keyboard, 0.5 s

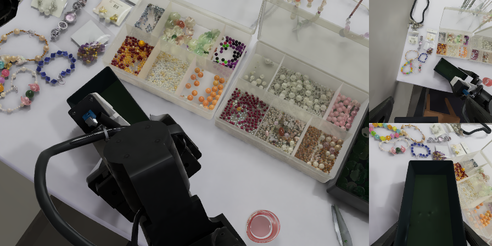R -62 545 171, -32 66 68, 77 -24 59, 71. L -174 288 210, 17 88 44, 94 -2 -33, 92. Camera 606, 0 94 34, 100 0 0

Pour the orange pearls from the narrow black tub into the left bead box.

R> a10 f34 s4 k1 e2 j7 x11
